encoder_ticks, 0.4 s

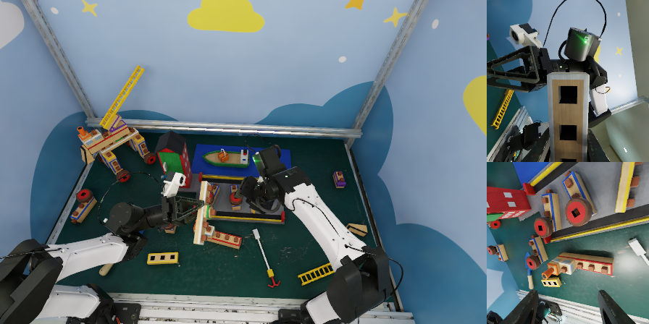R joints 28 87 79 -55 -18 53, 298 -92 196, 25 47 -85, -30 -80 -52, 57. L joints -33 78 26 75 46 -93, 223 22 290, 16 -95 27, -28 22 93, 31. Camera -115 -76 901, 62 -1 -78, 3 -100 3
2370,3032,2948,1419,1845,2655,57,1674,2938,2346,2903,2574,990,31

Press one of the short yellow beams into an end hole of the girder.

2349,3259,3212,1186,1964,2596,58,1678,2946,2341,2884,2554,993,0
